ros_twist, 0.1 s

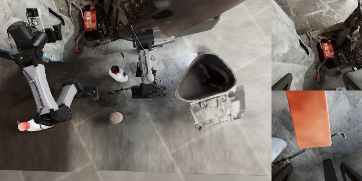R 149 -189 169, 16 -1 -99, -19 -98 -2, 85. L 274 254 633, 83 0 -57, -1 -100 -1, 92. Camera -122 -204 1362, 13 7 -99, 1 -100 -7

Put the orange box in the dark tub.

right_twist: {linear: {x: 0.055, y: -0.007, z: -0.053}, angular: {x: -0.03, y: -0.22, z: 0.00}}
right_gripper: {position: 0.084}
left_twist: {linear: {x: 0.000, y: 0.000, z: 0.000}, angular: {x: 0.00, y: 0.00, z: 0.00}}
left_gripper: {position: 0.092}
